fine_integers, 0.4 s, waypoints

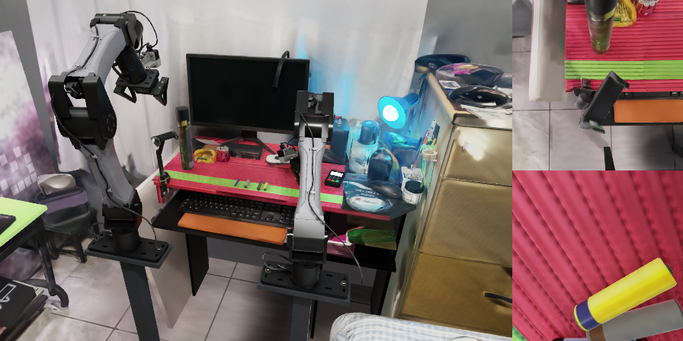R 453 -171 18, 0 -1 -100, 88 -47 0, 41. L 274 271 327, 50 0 -86, 0 -100 -1, 91. Camera -626 -267 669, 84 21 -50, 24 -97 0
45324,-17111,1759,26863,16212,-118,4113,27414,27117,32744,-30277,79,-8182,9118

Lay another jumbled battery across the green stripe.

44987,-17064,5592,26878,16273,-28,3098,27342,27102,32830,-30262,44,-8235,9168
